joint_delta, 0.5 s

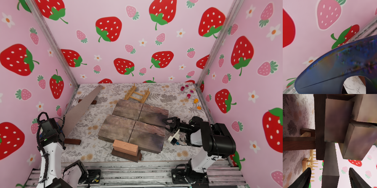R joints -7 98 16 74 -83 -102, 265 -171 151, 26 96 1, -9 2 100, 67. L joints 32 50 34 -33 -32 0, 154 509 149, 18 73 -65, 74 -54 -40, 27. Camera -122 -29 871, 66 0 -75, 0 -100 0

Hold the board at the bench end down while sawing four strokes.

R501492498447498508501 L625594381463710514473
